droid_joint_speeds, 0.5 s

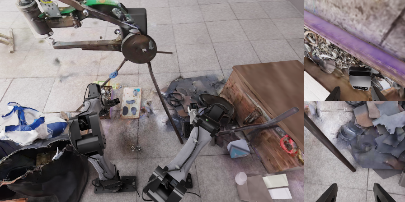R joints -42 64 59 -69 -19 -40, 202 -233 162, 41 9 -91, 4 -100 -8, 56. L joints 12 104 68 -26 -6 82, 411 246 49, 41 20 -89, -84 -31 -45, 48. Camera -108 -50 901, 55 -1 -84, -5 -100 -2

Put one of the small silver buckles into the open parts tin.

[0.00, 0.00, 0.00, 0.00, 0.00, 0.00, 0.40, -0.03, -0.13, 0.06, -0.25, -0.06, -0.05, 0.49]
